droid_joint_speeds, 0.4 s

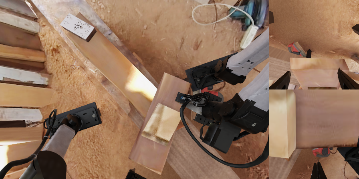R joints 134 67 40 -62 15 84, -87 -158 73, 16 20 -97, 76 -65 -1, 0. L joints -146 107 79 -63 -7 79, -270 99 77, 8 -12 -99, 70 71 -3, 83. Camera 3 13 717, 6 2 -100, -33 -94 -4

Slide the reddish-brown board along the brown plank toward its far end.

[-0.04, 0.09, -0.16, 0.24, 0.00, -0.04, 1.00, 0.02, 0.06, -0.16, 0.21, 0.00, 0.02, 0.09]
